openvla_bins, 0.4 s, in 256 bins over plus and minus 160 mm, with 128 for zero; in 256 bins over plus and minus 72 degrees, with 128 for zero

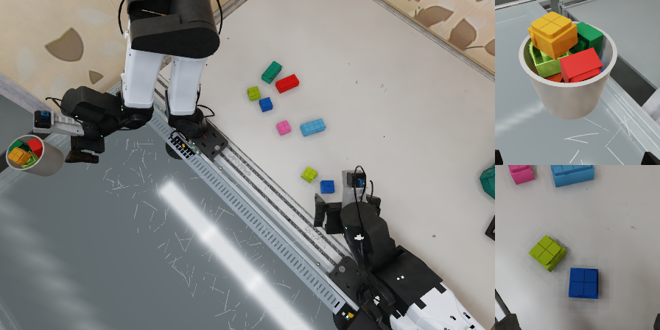R 215 77 641, -4 -49 87, 100 -6 1, 94. L -452 -56 681, -86 31 40, -21 -94 28, 94. Camera 714, -1 -29 -96

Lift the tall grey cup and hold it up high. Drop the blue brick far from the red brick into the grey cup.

128 128 128 128 128 128 255 128 128 129 128 128 128 255
